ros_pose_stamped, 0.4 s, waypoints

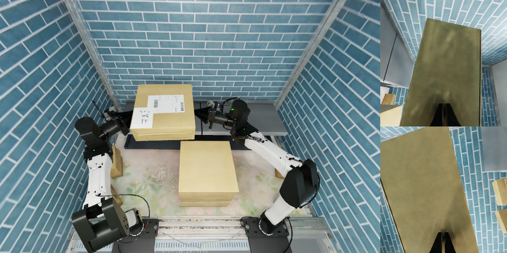R 388 35 393, 28 96 3, -16 8 -98, 3. L 366 297 406, 72 -69 6, 6 15 99, 3. Camera -103 70 881, 64 -2 -77, -1 -100 2
right_pose: {position: {x: 0.3884, y: 0.0350, z: 0.3930}, orientation: {x: -0.676, y: 0.162, z: -0.038, w: 0.718}}
right_gripper: {position: 0.0029}
left_pose: {position: {x: 0.3664, y: 0.2967, z: 0.4064}, orientation: {x: 0.609, y: 0.312, z: 0.234, w: 0.691}}
left_gripper: {position: 0.0032}

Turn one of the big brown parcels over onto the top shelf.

right_pose: {position: {x: 0.4381, y: 0.0992, z: 0.3796}, orientation: {x: -0.720, y: 0.190, z: -0.057, w: 0.666}}
right_gripper: {position: 0.0033}
left_pose: {position: {x: 0.4287, y: 0.3089, z: 0.3865}, orientation: {x: 0.674, y: 0.322, z: 0.266, w: 0.610}}
left_gripper: {position: 0.0036}
